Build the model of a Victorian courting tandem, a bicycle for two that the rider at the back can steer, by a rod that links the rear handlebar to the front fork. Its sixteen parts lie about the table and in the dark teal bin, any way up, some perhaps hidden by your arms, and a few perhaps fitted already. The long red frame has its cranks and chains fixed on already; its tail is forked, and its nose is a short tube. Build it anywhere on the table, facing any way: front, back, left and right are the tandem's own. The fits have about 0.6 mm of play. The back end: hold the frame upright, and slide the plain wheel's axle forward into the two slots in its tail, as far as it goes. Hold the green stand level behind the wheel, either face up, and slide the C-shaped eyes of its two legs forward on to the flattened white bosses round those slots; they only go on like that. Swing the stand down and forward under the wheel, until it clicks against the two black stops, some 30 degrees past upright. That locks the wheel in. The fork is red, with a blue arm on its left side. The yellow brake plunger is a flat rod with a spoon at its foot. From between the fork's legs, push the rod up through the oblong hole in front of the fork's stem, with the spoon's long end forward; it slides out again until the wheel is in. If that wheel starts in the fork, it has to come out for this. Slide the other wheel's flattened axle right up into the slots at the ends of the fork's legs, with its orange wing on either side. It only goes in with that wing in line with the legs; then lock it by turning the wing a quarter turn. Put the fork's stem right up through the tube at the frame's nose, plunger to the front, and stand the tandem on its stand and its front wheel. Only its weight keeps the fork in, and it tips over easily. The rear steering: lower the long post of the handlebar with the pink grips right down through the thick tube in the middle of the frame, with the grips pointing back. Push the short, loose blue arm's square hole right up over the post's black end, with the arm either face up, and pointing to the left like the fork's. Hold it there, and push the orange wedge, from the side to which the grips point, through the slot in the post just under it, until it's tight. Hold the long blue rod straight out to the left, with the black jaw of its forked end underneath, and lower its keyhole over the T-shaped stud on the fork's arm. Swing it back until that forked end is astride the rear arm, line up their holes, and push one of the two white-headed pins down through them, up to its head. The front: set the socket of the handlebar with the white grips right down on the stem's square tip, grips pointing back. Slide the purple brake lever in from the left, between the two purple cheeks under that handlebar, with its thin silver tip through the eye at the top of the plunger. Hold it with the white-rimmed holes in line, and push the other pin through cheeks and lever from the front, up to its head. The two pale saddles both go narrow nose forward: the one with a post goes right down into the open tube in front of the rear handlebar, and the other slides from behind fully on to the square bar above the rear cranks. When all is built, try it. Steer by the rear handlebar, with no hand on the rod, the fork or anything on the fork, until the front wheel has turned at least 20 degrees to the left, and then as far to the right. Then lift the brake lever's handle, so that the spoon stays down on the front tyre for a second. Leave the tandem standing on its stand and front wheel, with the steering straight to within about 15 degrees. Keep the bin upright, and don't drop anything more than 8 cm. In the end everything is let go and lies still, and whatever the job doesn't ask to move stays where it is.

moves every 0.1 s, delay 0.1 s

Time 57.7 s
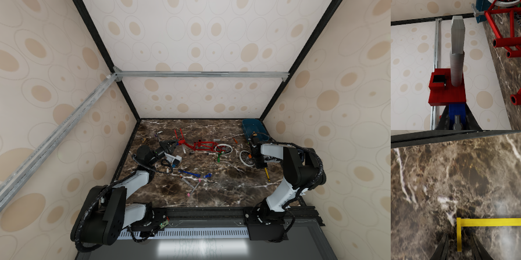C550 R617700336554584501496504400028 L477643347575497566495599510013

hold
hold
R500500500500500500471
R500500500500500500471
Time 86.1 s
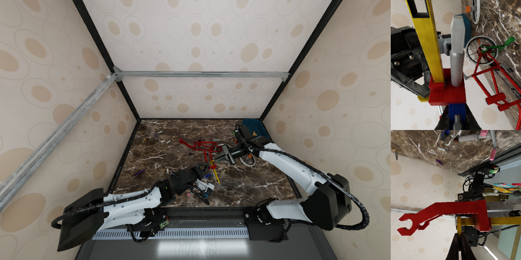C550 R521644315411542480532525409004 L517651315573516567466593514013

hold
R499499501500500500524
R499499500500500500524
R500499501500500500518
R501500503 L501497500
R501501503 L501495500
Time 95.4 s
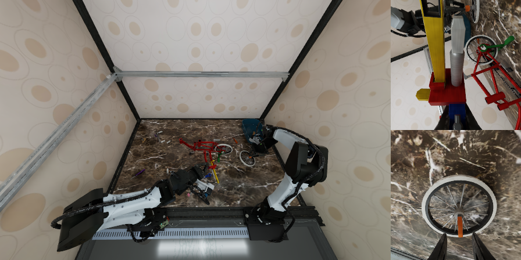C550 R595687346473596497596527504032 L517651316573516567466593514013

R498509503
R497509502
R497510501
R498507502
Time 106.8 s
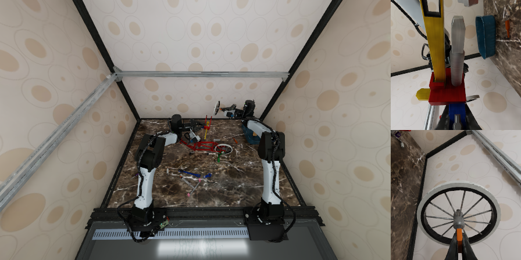C550 R544644419409505542510407534006 L517649383599499515497597526013

R483488494526491497495
R483490493526492497495
R485491493526492497495
R486492493524493498495
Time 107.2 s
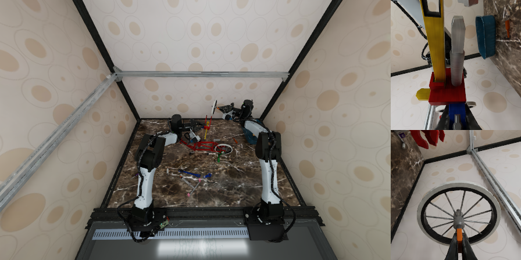C550 R539641417405499532506401513006 L517649383599499515497597526013

R491494496518496498495
R492496497515498499495
R493497498514498499495
R494498500512499499495
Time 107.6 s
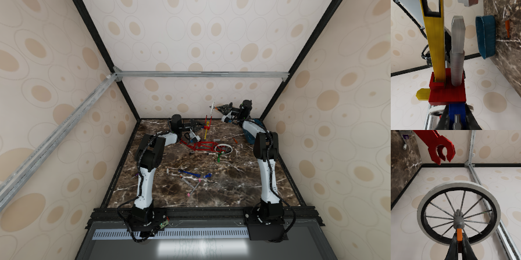C550 R536638414403495523504400493006 L517649383599499515497597526013

R493500499511499499495
R493500499510499499495
R494500500508500500495
R495501501507501500495
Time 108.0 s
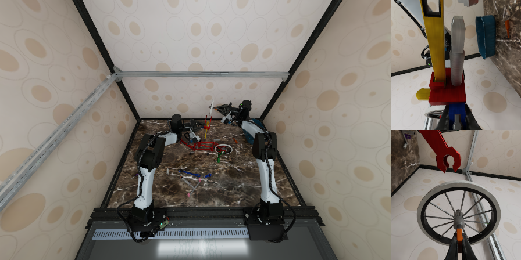C550 R533637412402493517503402479006 L517649383599499515497597526013

R495502501507501500495
R496503503504502500495
R497503505502502501495
R499503506499503501495
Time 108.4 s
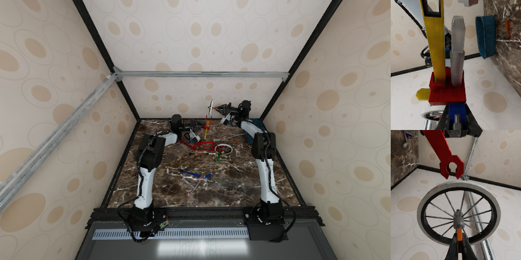C550 R532637411401493515503404472006 L517649383599499515497597526013

R500503506498504501495
R500503506497504501495
R500503506497504501495
R500503506497504501495
R500503506497504501495
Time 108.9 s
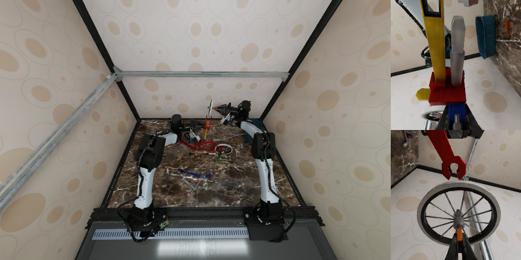C550 R532637411401492514503404471006 L517649383599499515497597526013

R500503505497503501495
R500503503497502501495
R500503502
R500502501
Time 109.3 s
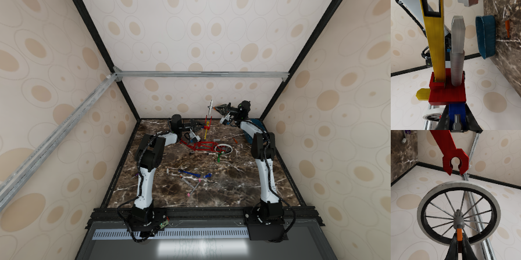C550 R532637412402492518503404472006 L517649383599499515497597526013

hold
hold
hold
R500502494
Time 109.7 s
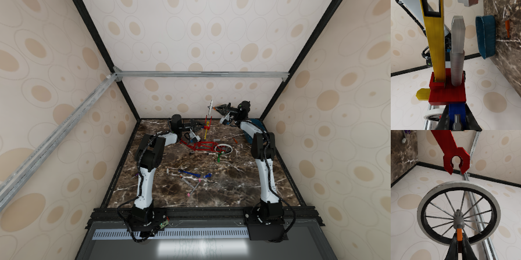C550 R532637413402492518503404473006 L517649383599499515497597526013

R500504489500500500495
R500504484500501500495
R500490481504502501495
R499470479510501501495
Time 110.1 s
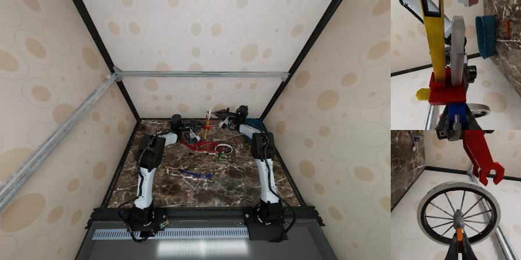C550 R532651410402495520502401486006 L517649383599499515497597526013

R498459479514501501495
R498460479514500501495
R498467479512500501495
R499472485511500501495
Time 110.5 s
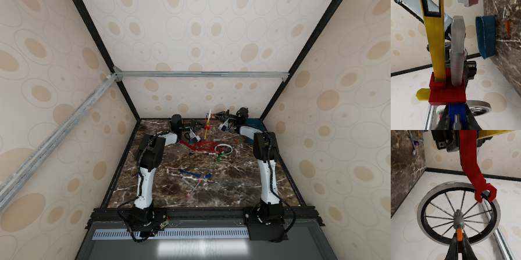C550 R531648405402494520503401483006 L517649383599499515497597526013

R499475486510500501495
R500474487510500500495
R500473485510500500495
R499471485510500500495
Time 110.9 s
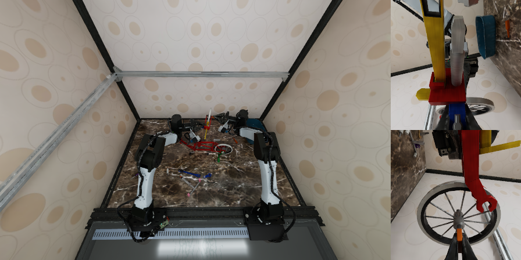C550 R530649403402494520503401484006 L517649383599499515497597526013

R499471485511500501495
R498472485511500501495
R499474487511500501495
R500473490510500500495
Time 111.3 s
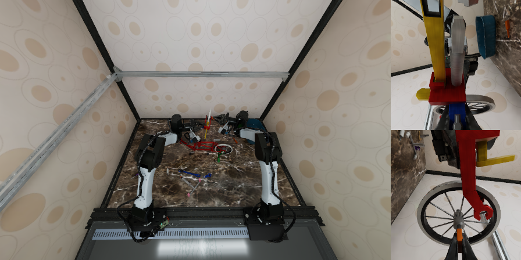C550 R530650400402494520503401483006 L517649383599499515497597526013

R501471493510500500495
R502470494510500500495
R502472494509499500495
R501473494509499500495
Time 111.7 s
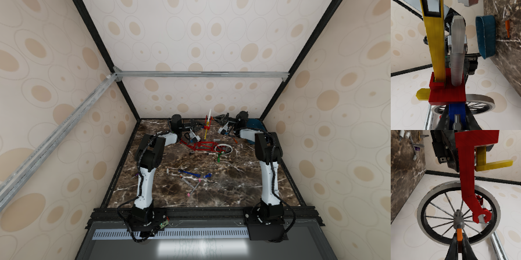C550 R530648399402493520503402481006 L517649383599499515497597526013

R501477495508499500495
R501484496506499500495
R501494498503499500495
hold
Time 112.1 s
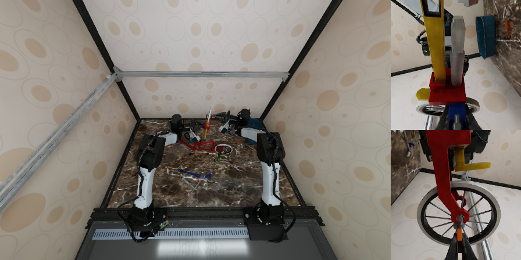C550 R530642398402492520503403475006 L517649383599499515497597526013

hold
hold
R500502501
R500502501
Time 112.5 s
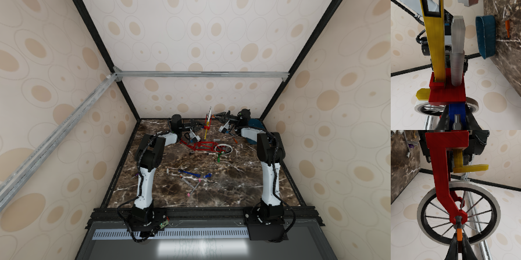C550 R530642398402492519503403474006 L517649383599499515497597526013

R500502501
R500502502
R500502502
R500502501
R500504501
R500504501
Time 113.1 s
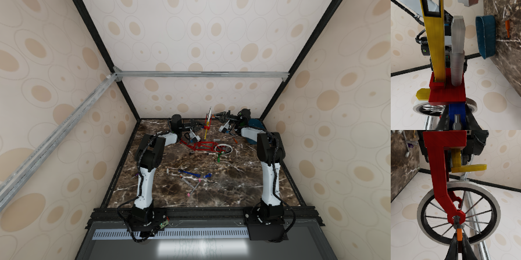C550 R530641398402492519503404473006 L517649383599499515497597526013

R500504501
R500505500
R499505499
R499506498
R499506497
R500507497
R500507498
R500507498
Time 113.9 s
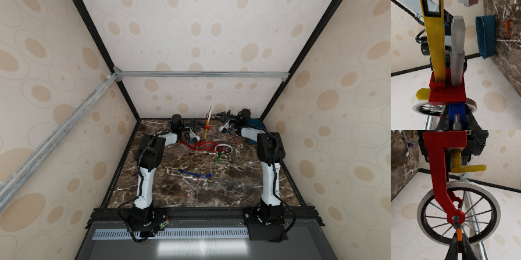C550 R530641397402491519503404472006 L517649383599499515497597526013

R500506498
R500506498
R500505499
hold
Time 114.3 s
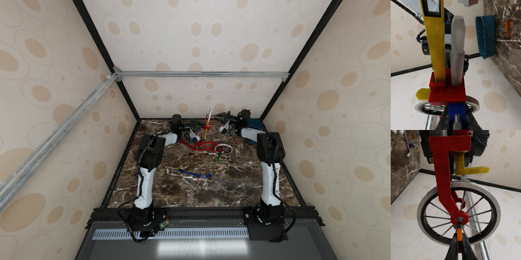C550 R530642397402492519503404473006 L517650383599499515497597526013

hold
hold
hold
R499501498
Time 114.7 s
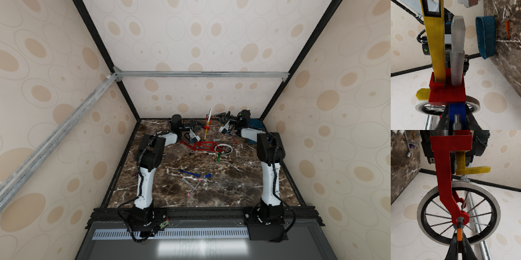C550 R530643397402492519503404474006 L517650382599499515497597526013

R498501497
R498500497
R498497498
R498494498
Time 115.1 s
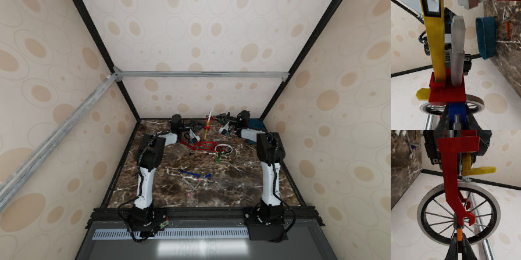C550 R530644397402492520503403476006 L518650382599499514497597526013

R498493498
R499493498
R499493499
R499494499
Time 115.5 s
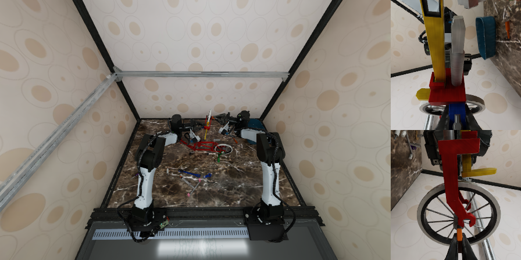C550 R529644397402492519503403476006 L518649382599499515497596526013

R500494499
R500494499
R500494499
R500494499
R500494499
R500494499
R500495499
R500495499
R500496500
R500496500
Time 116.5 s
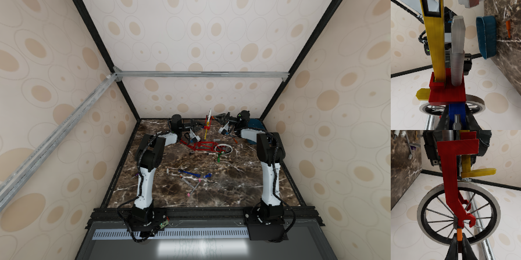C550 R529644397402492519503403475006 L518649382599498515498596527013

R500497500
R500497500
R500497500
R500497500
R500498500
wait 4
R500497499
R500495499502500500495
R500495499
R500495499
R500495499
R500496499
R500496498
R500496498
R500497498
R500502500
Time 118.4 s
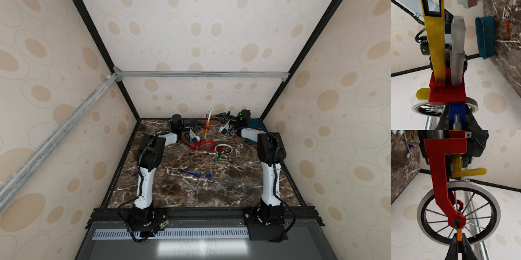C550 R529641396402492519503404473005 L518649382599499515497596526013

R500503500
R500503500
R500503500
R500503500
R500503500
R500503500
R500503500
R500504501
R500505501
R500507501
R500508502498499500495
R500508502
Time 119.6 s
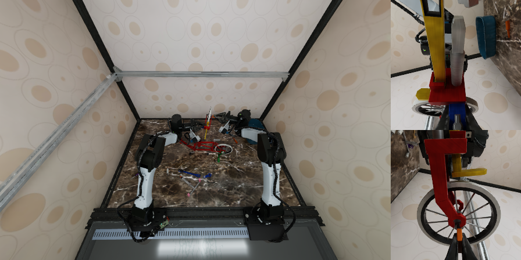C550 R529641396402491519503404473006 L518649382599499515497596527013

R500509502
R500509502
R500509502
R500509503
R500509503
R500508503
R500508503
R500508502
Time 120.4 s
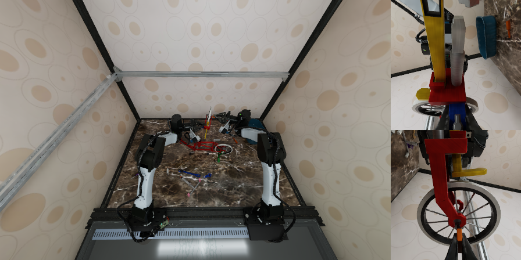C550 R529641396402491519503404472006 L518649382599499515498596526013

R500508502
R500507501
R500506501
R500506501
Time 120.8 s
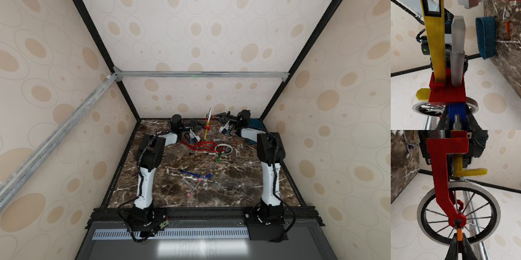C550 R529642396402491518504404473006 L517650382599499515497597525013

R500505501
R500504501
R500503501
R500503501 L500498499
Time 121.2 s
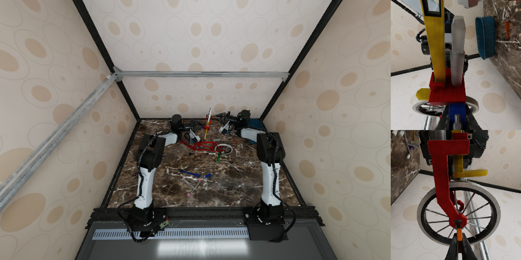C550 R529642396402491518504404473006 L517650382599499515497597525013

R500503501
R500503501
R500503501
R500503501
R500502501
R500502501 L500498500
R500502501 L500498499
L500498499
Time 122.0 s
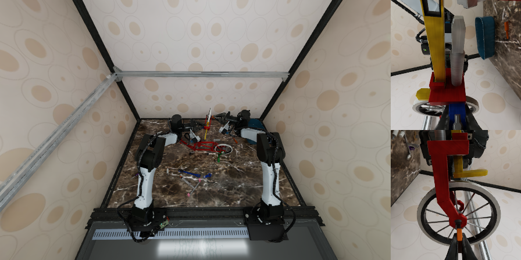C550 R529643396402492518503403474006 L517650382599499515497597525013

L500498500
L500498500
L500498499
R500502501 L500498499
L500498500
L500498500
L500498500
L500498500
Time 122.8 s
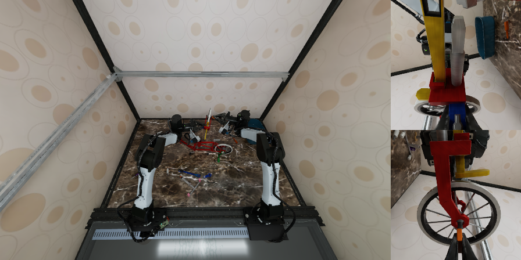C550 R529643397402492518503403475006 L517650382599499515497597526013

L500498500
L500498500
L500498500
L500498500
L500498500
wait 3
R500500498
R500500497
R500500496
R500500495
R500500495
R500500495
